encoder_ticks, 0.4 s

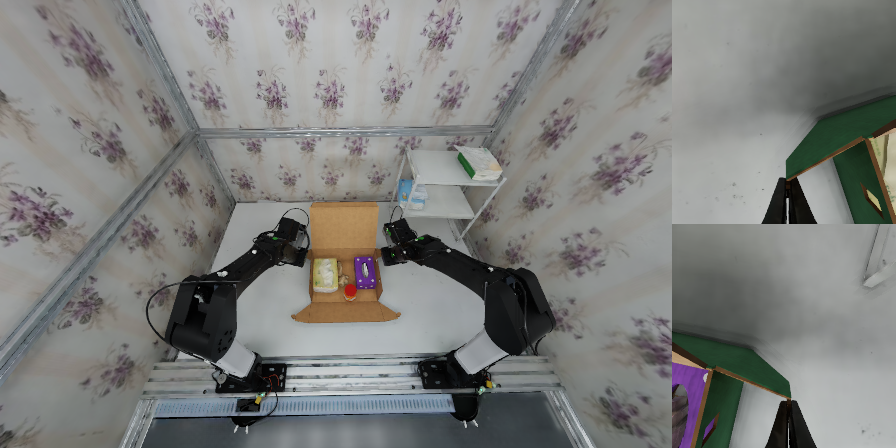R joints 24 97 66 -32 6 10, 370 -157 83, 45 8 -89, 21 -98 2, 3. L joints -17 95 64 -33 1 2, 369 192 81, 41 -14 -90, -32 -95 0, 3. Camera -56 59 788, 64 -1 -77, -2 -100 1
2321,3155,2796,1680,2116,2162,3,1859,3129,2773,1668,2058,2067,3

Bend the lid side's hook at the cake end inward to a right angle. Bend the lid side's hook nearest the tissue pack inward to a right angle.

2392,3180,2830,1619,2240,2479,0,1783,3128,2767,1659,1918,1764,0
